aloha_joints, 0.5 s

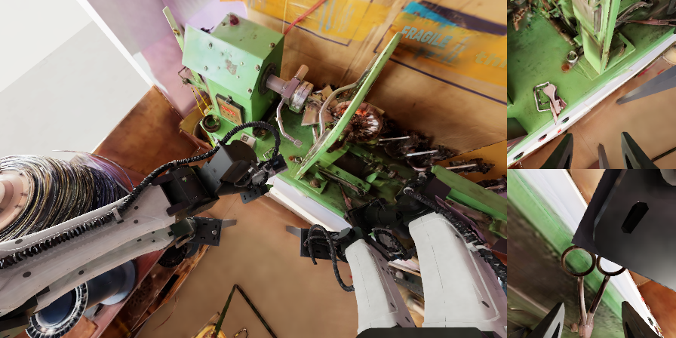R joints -38 58 21 -53 -3 113, 96 -292 112, 4 4 -100, -48 88 2, 54. L joints -48 60 30 -20 11 12, 166 -5 204, 28 -59 -75, -91 -42 0, 45. Camera 57 -2 666, 28 8 -96, 10 -99 -5
[-0.844, 1.054, 0.530, -0.348, 0.189, 0.218, 0.48, -0.669, 1.006, 0.371, -0.926, -0.061, 1.978, 0.57]

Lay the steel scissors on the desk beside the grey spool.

[-0.844, 1.054, 0.530, -0.348, 0.189, 0.218, 0.49, -0.666, 1.030, 0.348, -0.870, -0.047, 1.973, 0.58]
